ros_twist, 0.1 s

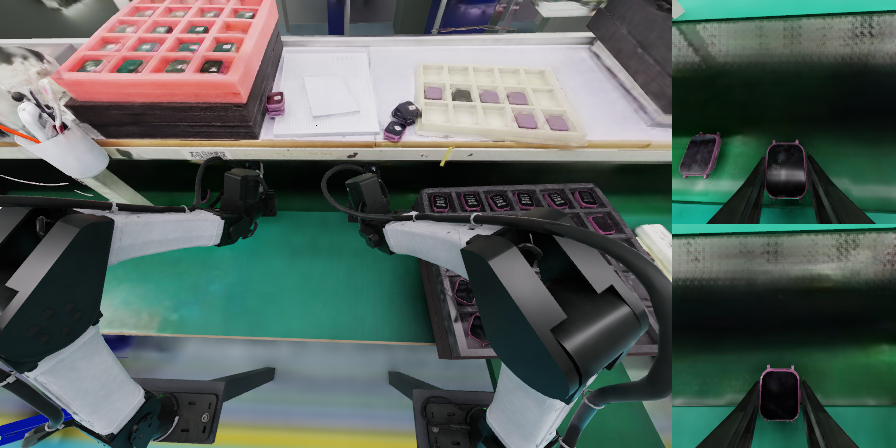R 485 -100 29, 75 0 -66, -2 -100 -2, 39. L 505 191 24, 77 4 -64, 3 -100 -2, 39. Camera 119 -40 565, 48 3 -88, 3 -100 -2

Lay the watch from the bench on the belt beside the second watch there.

right_twist: {linear: {x: 0.031, y: 0.005, z: -0.016}, angular: {x: 0.02, y: 0.03, z: 0.00}}
right_gripper: {position: 0.034}
left_twist: {linear: {x: 0.017, y: 0.005, z: -0.010}, angular: {x: 0.00, y: 0.00, z: 0.00}}
left_gripper: {position: 0.034}
